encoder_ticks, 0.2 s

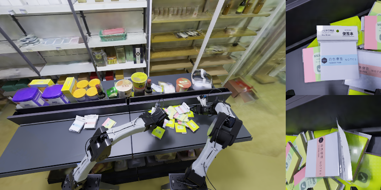R joints -32 128 99 -52 -49 -31, 451 -443 83, 48 58 -65, 22 -80 -55, 41. L joints -58 133 116 -41 -28 -30, 368 -134 117, 65 -16 -74, -31 -95 -7, 90. Camera -48 -52 854, 65 0 -76, -1 -100 -1
1684,3500,3171,1453,1496,1690,41,1384,3559,3367,1587,1727,1702,90

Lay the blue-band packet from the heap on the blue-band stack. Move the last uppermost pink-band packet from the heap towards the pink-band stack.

1666,3502,3216,1439,1473,1677,40,1373,3594,3398,1576,1704,1696,90
